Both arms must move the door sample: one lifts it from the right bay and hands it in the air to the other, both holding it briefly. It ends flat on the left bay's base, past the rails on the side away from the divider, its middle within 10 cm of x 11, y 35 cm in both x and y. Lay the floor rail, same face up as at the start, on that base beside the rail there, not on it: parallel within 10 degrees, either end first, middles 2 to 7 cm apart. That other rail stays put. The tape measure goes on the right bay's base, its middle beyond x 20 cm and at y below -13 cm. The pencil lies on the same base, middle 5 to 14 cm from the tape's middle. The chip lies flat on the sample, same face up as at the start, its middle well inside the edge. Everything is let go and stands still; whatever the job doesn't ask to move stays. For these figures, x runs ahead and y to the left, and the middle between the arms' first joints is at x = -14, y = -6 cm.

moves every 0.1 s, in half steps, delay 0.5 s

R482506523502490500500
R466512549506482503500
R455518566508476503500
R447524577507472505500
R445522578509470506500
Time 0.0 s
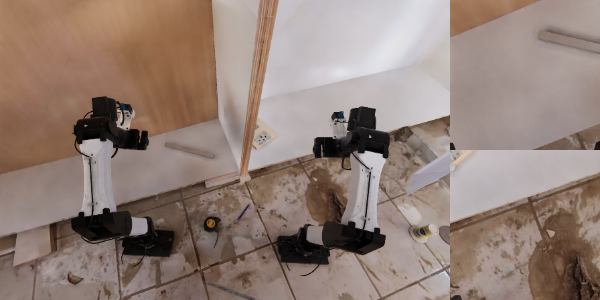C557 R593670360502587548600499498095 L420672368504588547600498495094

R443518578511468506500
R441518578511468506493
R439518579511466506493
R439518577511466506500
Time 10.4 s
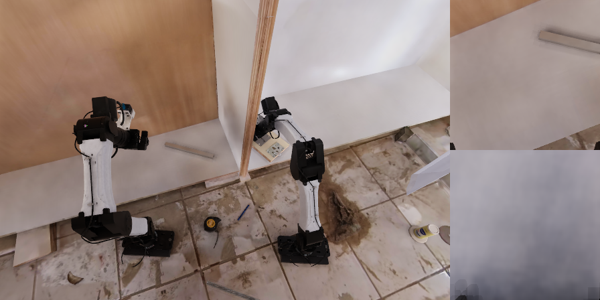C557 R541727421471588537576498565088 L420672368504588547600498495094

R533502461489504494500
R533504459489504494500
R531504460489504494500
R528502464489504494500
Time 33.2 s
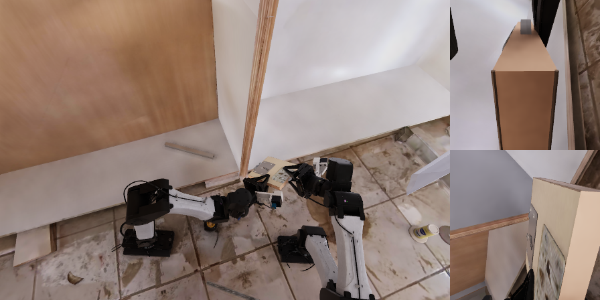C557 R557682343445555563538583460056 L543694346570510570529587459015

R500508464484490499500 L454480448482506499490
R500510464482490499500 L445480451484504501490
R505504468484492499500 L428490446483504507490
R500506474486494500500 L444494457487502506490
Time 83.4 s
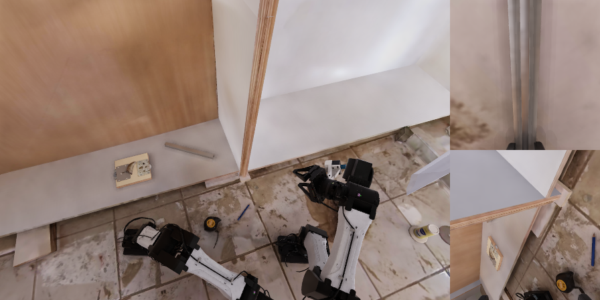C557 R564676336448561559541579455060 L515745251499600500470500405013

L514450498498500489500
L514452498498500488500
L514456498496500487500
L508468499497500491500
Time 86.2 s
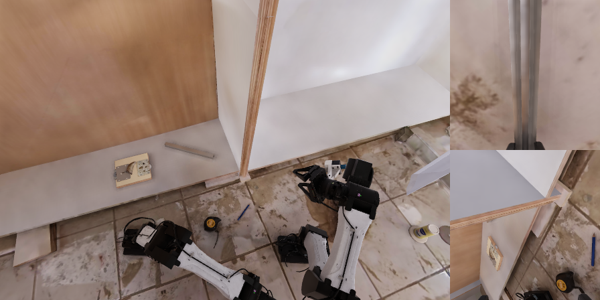C557 R564676336448561559541579455060 L515737252500600499470499405013

L477458567495504503500
L477458567495504503500
L471458566495504503500
L468456576495504503500
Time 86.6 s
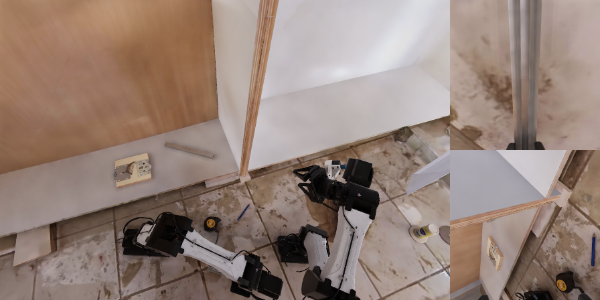C557 R564676336448561559541579455060 L516735264498600500472500404013

L472458562
L470460562496504501500
L466460561496506501500
L460460573495504503500
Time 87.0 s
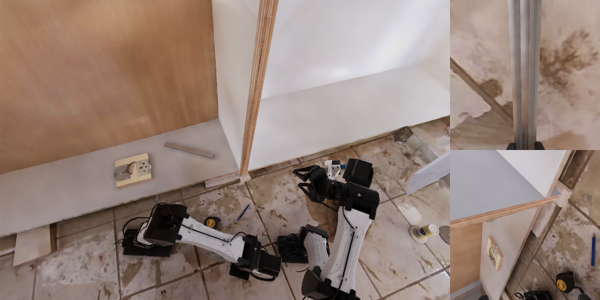C557 R564676336448561559541579455060 L514732276496600500471499404013

L468462562
L466462561
L460464560496506499500
L454462570496506499500
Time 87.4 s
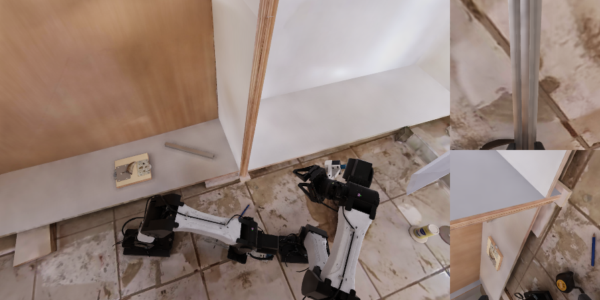C557 R564676336448561559541579455060 L512729288495600500472498404013

L462464559
L461464556
L456466558
L450466569496504499500
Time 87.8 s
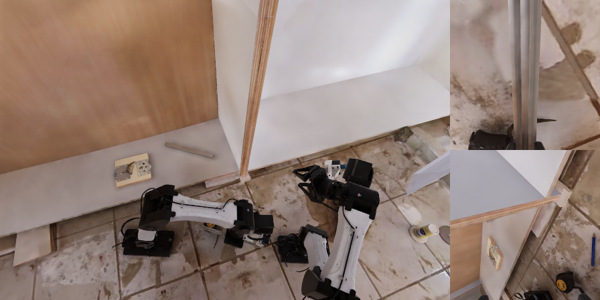C557 R564676336448561559541579455060 L509726299493600499472497404013

L457468556
L455468554
L451468553
L445466562498504498500
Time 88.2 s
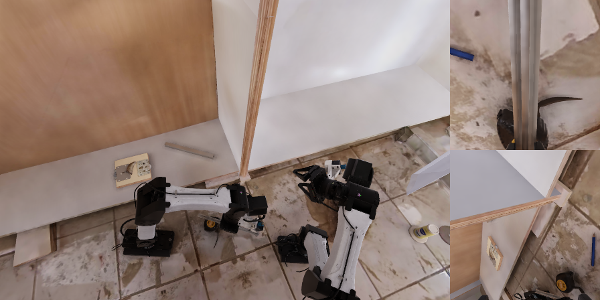C557 R564676336448561559541579455060 L505723310493600498472496404013

L453470551
L452470549
L449472551
L444470560498504498500
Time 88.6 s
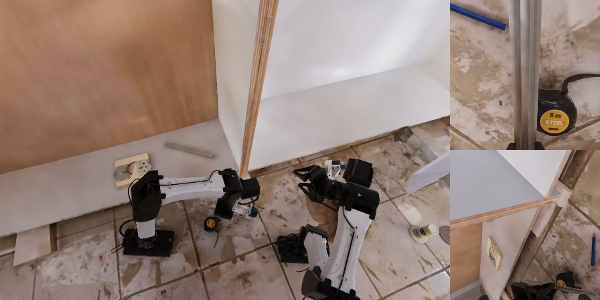C557 R564676336448561559541579455060 L500720321493600497473496404013

L452472549
L454470547501504494500
L456468550501506494500
L450466561501504492500
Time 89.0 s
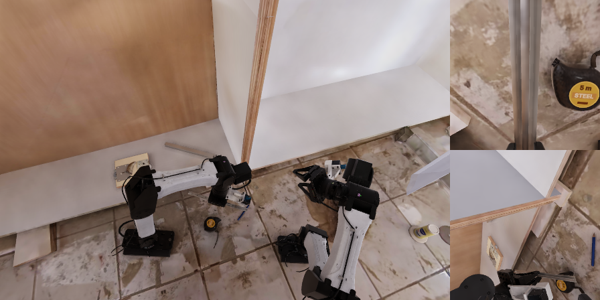C557 R564676336448561559541579455060 L494718331494600497474496404013

L458468550503504494500
L461468551503506492500
L463470555503506492500
L457470566503504492500
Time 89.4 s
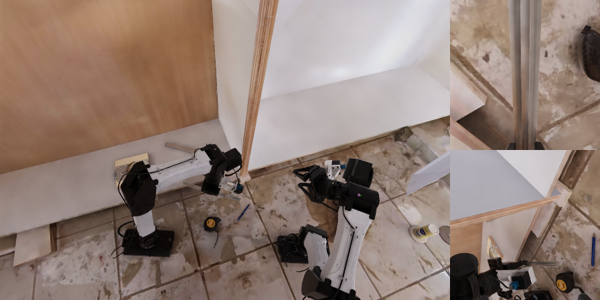C557 R564676336448561559541579455060 L488717341494600497474495403013

L465476553503504494500
L466484549501506496500
L463494553498508498500
L457496566498506498500
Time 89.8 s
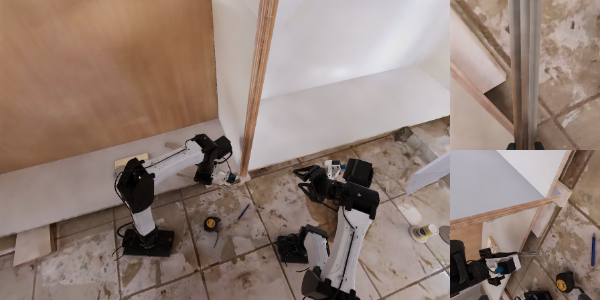C557 R564676336448561559541579455060 L481716351495600497475496403013

L463496553
L466500549499506496500
L465504551499508494500
L461508567499506494500
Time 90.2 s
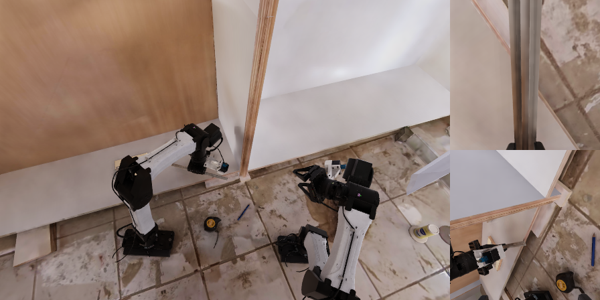C557 R564676336448561559541579455060 L475713362497600500475500403013

L471504554499504494500
L478514547499506492500
L484520538499508492500
L486526538499506492500
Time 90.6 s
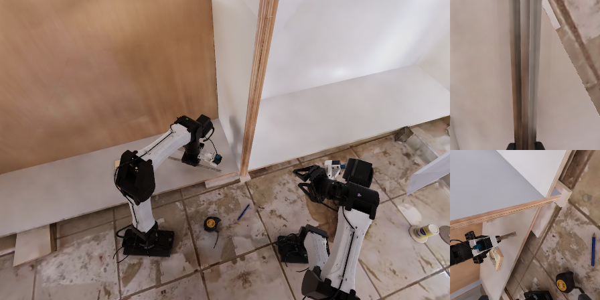C557 R564676336448561559541579455060 L468714371497600500474499403013

L486524538499504492500
L496522528502504490500
L503518517502504490500
L507516509502502490500
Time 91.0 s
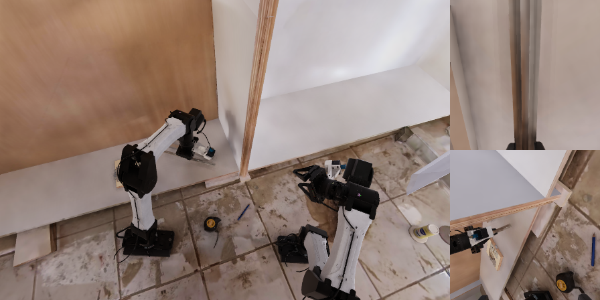C557 R564676336448561559541579455060 L462718380497600499473498404013

L506520501497500491500
L502522498495500493500
L502522498495500493500
L500522498495500493500
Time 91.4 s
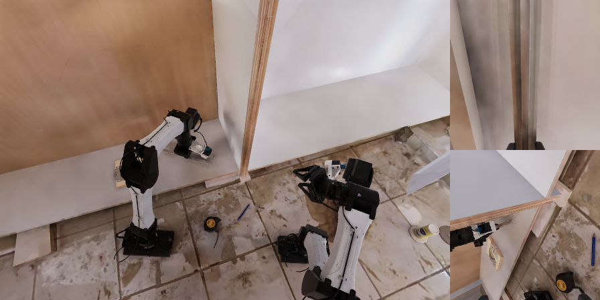C557 R564676336448561559541579455060 L458723385497600499472498404013

L501522496495498493500
L503516494495498493500
L503510494495498493500
L503506492497498493500
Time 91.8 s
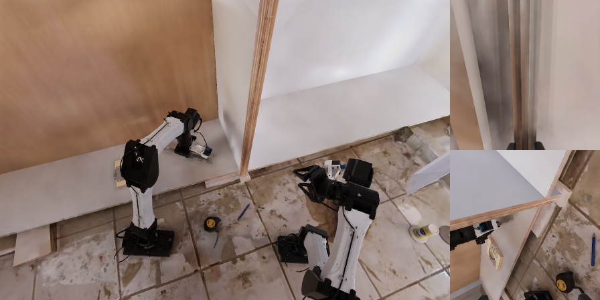C557 R564676336448561559541579455060 L459725387498600501471500404013

L503506492495498493500
L504506490495498495500
L501504492495498495500
L501504492495498495500
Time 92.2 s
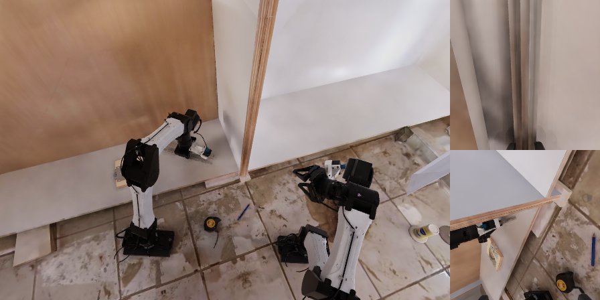C557 R564676336448561559541579455060 L458727388499600500470500404013

L501502492
L501502494
L501500496
hold
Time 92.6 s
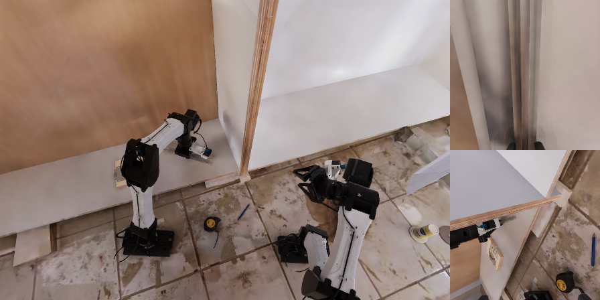C557 R564676336448561559541579455060 L459728388500600500470500404013

hold
hold
hold
hold
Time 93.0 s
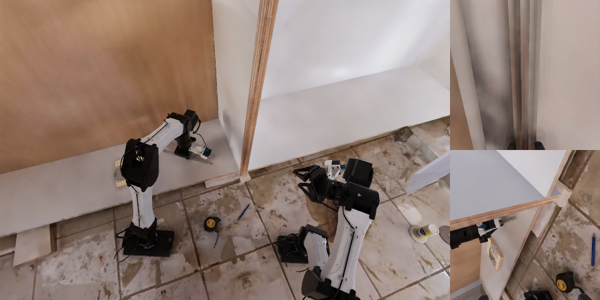C557 R564676336448561559541579455060 L459728387502600499471499404013

hold
hold
hold
R487522504487494492496 L502498502502500500514
R475544506475488482500 L502498502502500500514
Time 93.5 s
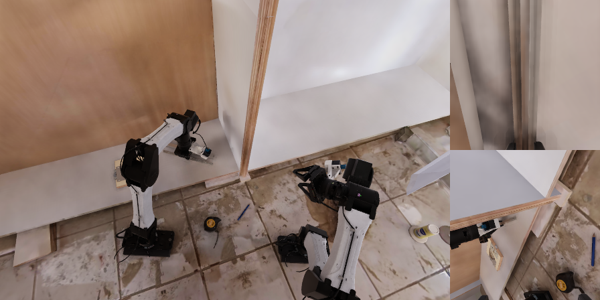C557 R564676336448561559541579455060 L459728387502600498471499404013

R462566510466486472492 L500474500502502500510
R468580521459494465494 L499448496504500501500
R472586526462504461492 L498426489509500497500
R472584526468508460494 L495412483515500496500
R482566523479512466500 L493418481515500496500
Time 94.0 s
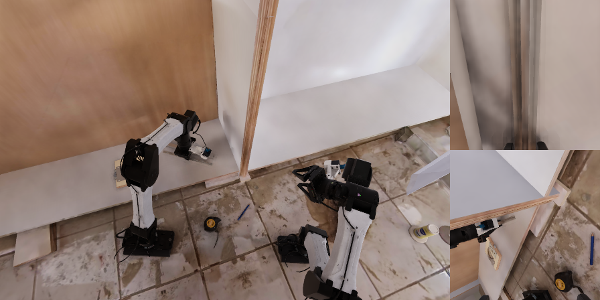C557 R562676335447563556544577455058 L458728387502600498471499404022

R479560517485514467494 L492416476519500493500
R472560512487512468495 L491422470521500493500
R463564504485508465500 L489428466521500493500
R461570504487512466495 L492444476517500495500
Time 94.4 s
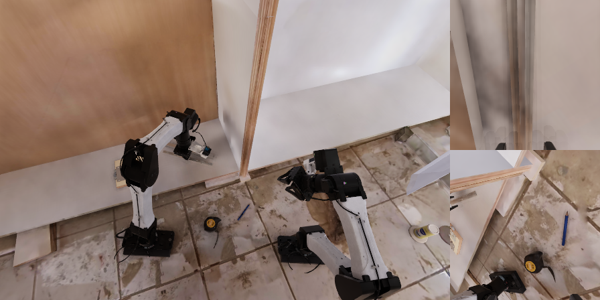C557 R552687335450580533563559450048 L458724386502600498471498404027

R461570502492514464495 L498464489513500496500
R458572495494512465500 L501484496506500499500
R476548500498512473500 L500492498
R476550498500514474500 L500490498
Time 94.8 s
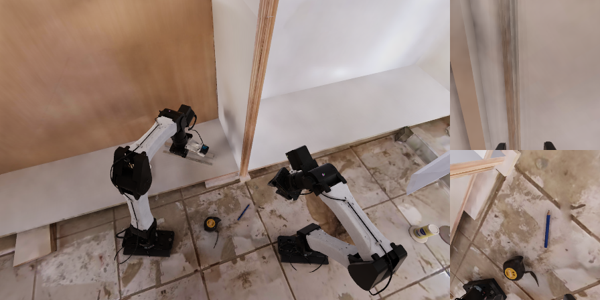C557 R545696335463590522572543446041 L457714382504600505471506404027

R473554492500514472500 L500490498
R458566481499510467500 L500490498
R472556487500510472500 L500490500
R473552492506512475500 L502490500
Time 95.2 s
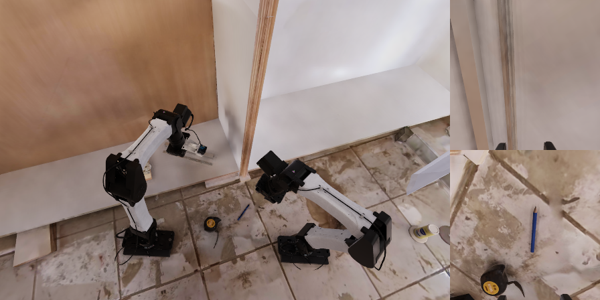C557 R536707333478597513579526445037 L456709380506599509471511405027

R471548489510512477500 L500494502
R466554484508510475500
R471546489508510477500
R480538499509510483500
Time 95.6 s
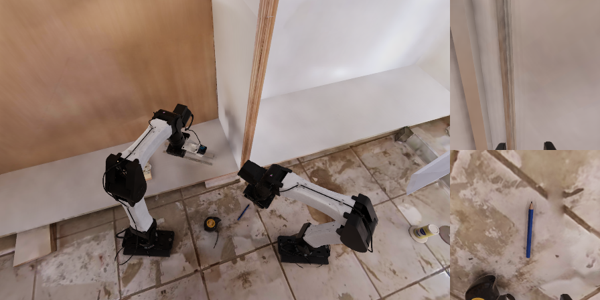C557 R528716329490599510582514444037 L456709380506599509471511405027

R487530506510508487500
R493528505510508489500
R497528506510506489500
R501526504508504489500
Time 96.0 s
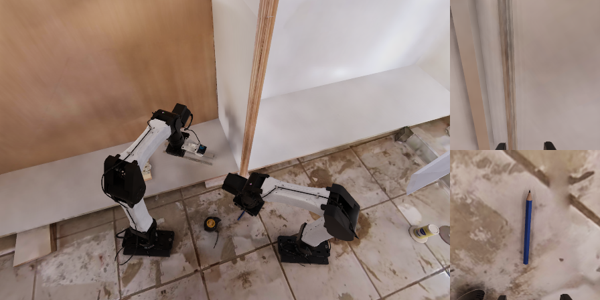C557 R522725325502600510582504443037 L456708380506599511472512405027

R506524503508504487500
R508524501506504487500
R510524500506502487500
R510524500506502487500
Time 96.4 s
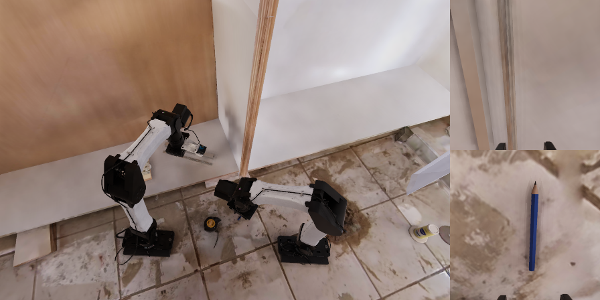C557 R519731324506599511581502441037 L456708380506599511472512405027

R512520500506502487500
R516516501506502487500
R518512503506502487500
R520510503506502489500
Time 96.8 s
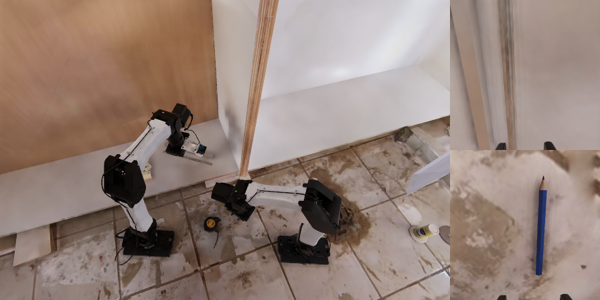C557 R517734324507599512580502441037 L456708380506599511472512405027

R520510501504502486500
R522510502504502486500
R520508501504502488500
R518504499502502490500
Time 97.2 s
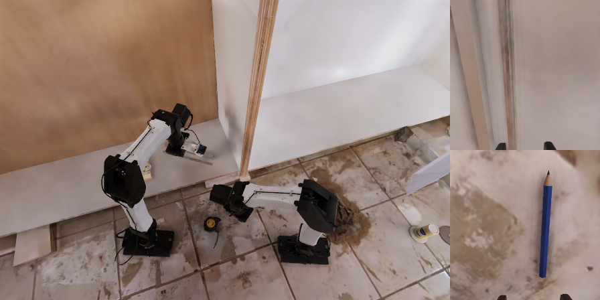C557 R516735324507599512580501441037 L456708380506599511472512405027

R514502498501500494500
R511502498
R507502497
hold
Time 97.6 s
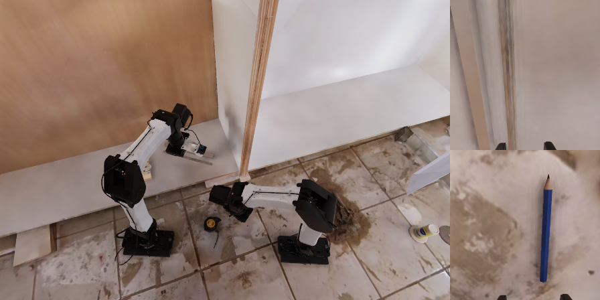C557 R516736324509599514580501440037 L456708380506599511472512405027

hold
hold
R515514508
R526526514
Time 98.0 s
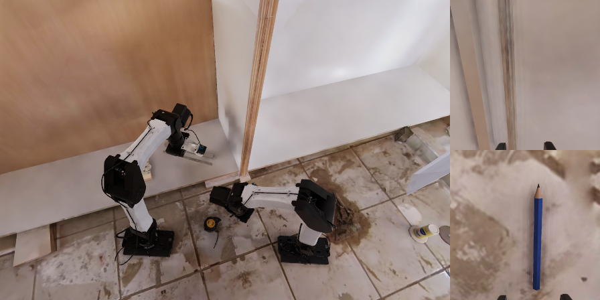C557 R518737324512598515580499440037 L456708380506599511472512405027

R529532519500502502500
R512520524501500506500
R494516523502500511500
R487516520504498511500
R487518516502498511500
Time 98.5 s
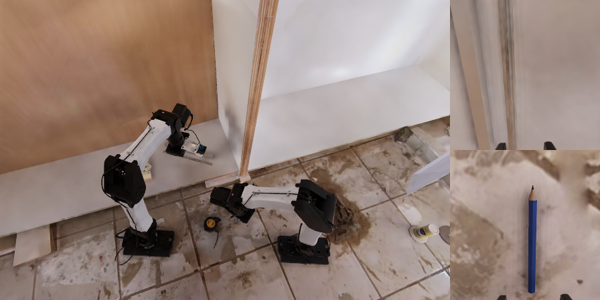C557 R520738324514598514580497440037 L456708380506599511472512405027

R490518515503498509500
R490520515503498507500
R490516513501498506500
R492516511
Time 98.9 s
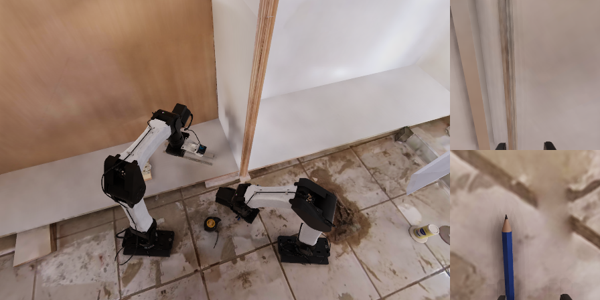C557 R525743325517598513579495439037 L456708380506599511472512405027

R494516509
R496514510
R497514508
R497514508
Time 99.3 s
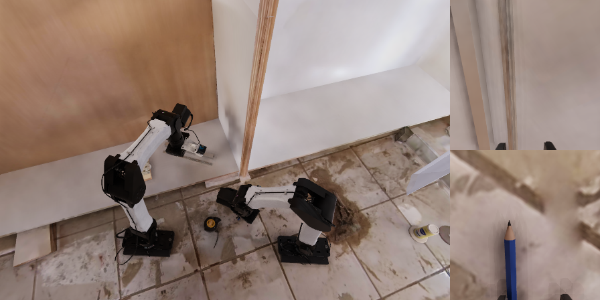C557 R525746325515598513579496439037 L456708380506599511472512405027

R497512508
R497512508
R496512510
R496514510
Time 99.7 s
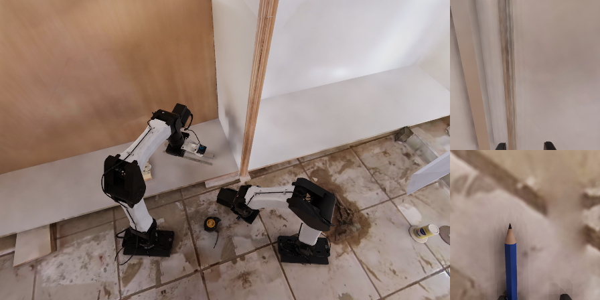C557 R524746326514598514580497440037 L456708380506599511472512405027

R497512508
R495512507
R497512508
R497512508
R497512508
R497514508
R497512508
R492508511499500504495
R488504514501500504495
R488504512499500504490
R490504511500500502490
R492502509500500502490
R497502508498500500490
R497502506498500500490
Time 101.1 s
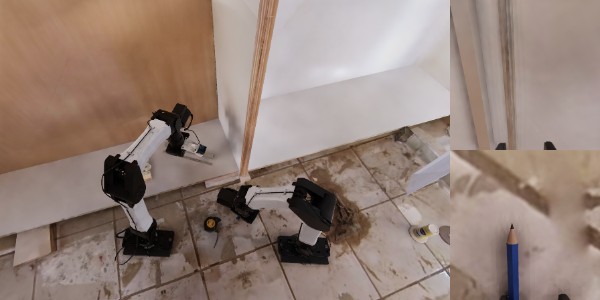C557 R524746326513598514580498440033 L456708380506599511472512405027

R497502506498500500492
R499502504498500500494
R500502502498500500495
R500502500498500500495
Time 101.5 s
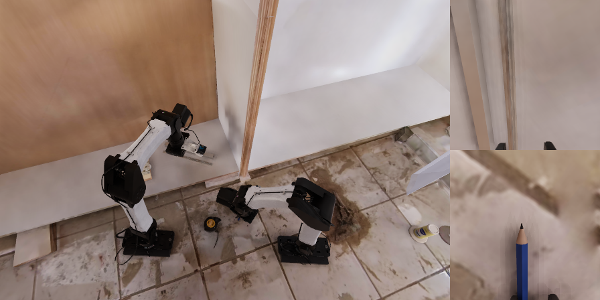C557 R523747326513598515580499440019 L456708380506599511472512405027

R500502500498500500495
R500502500498500500495
R500502500498500502505
R505488493
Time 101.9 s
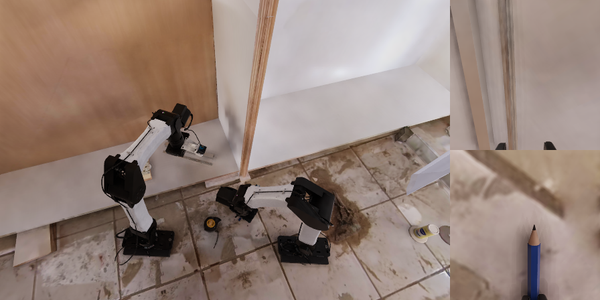C557 R523747327513598515580499440007 L456708380506599511472512405027

R510474485
R510442485
R506410487
R499418494
